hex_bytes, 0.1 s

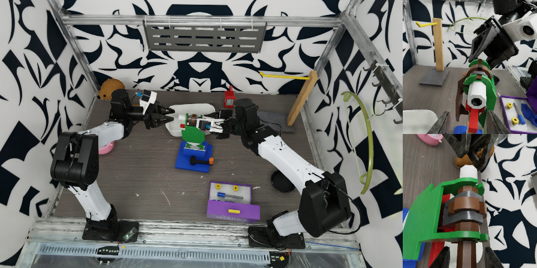R 20 664 515, -74 42 52, 10 -70 71, 34. L -113 663 541, 100 1 -4, -4 -2 -100, 38. Camera 925, 0 82 57, 100 0 0

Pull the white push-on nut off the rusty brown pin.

800800800800800800A0C8048037FE80080080095A
